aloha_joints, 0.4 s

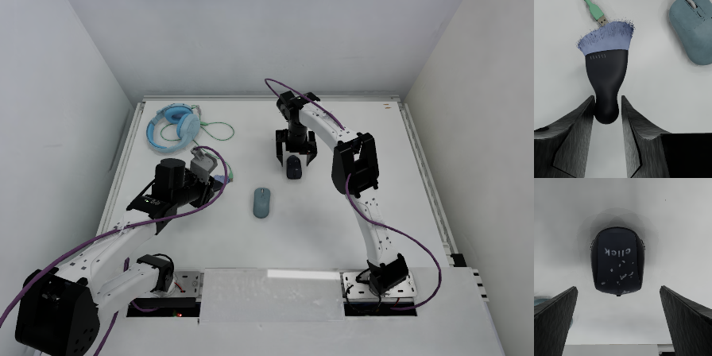R joints 25 145 132 -75 0 26, 408 -84 49, 2 1 -100, 1 -100 -1, 84. L joints -18 58 28 -10 12 12, 261 194 109, 64 -43 -64, -56 -83 -1, 25. Camera -110 13 856, 49 0 -87, 0 -100 0
[-0.307, 1.008, 0.482, -0.180, 0.218, 0.204, 0.27, 0.433, 2.533, 2.303, -1.311, 0.000, 0.450, 0.92]

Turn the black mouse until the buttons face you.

[-0.628, 1.155, 0.526, -0.044, -0.049, -0.013, 0.00, 0.437, 2.534, 2.316, -1.342, 0.002, 0.435, 0.96]
